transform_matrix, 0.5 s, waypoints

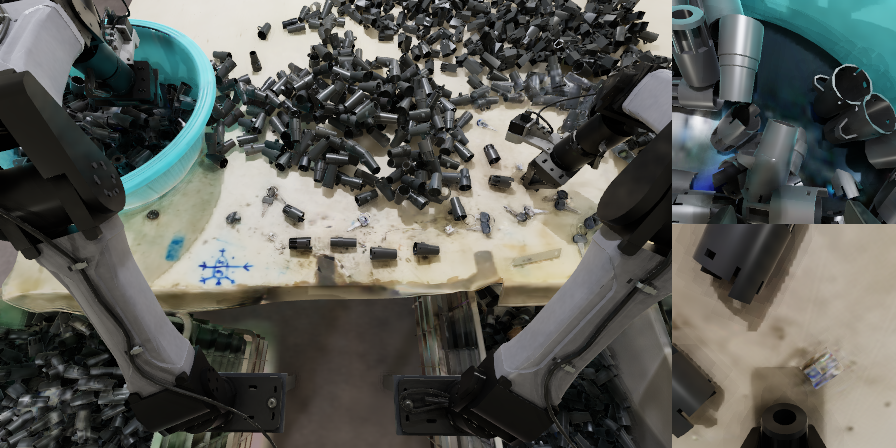R 405 -394 15, 9 9 -99, 65 -76 -1, 22. L 524 394 110, 40 16 -90, 12 -99 -12, 59. Camera 52 2 563, 42 1 -91, 1 -100 -1
right matrix: 0.758 0.645 0.093 0.405 0.639 -0.764 0.091 -0.394 0.129 -0.010 -0.992 0.015; gripper: 0.022
left matrix: 0.910 0.120 0.397 0.524 0.061 -0.986 0.156 0.394 0.410 -0.117 -0.904 0.110; gripper: 0.059

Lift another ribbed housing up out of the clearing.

right matrix: 0.759 0.644 0.093 0.404 0.637 -0.765 0.095 -0.389 0.132 -0.013 -0.991 0.041; gripper: 0.000
left matrix: 0.910 0.117 0.398 0.520 0.062 -0.987 0.148 0.388 0.410 -0.110 -0.906 0.139; gripper: 0.060
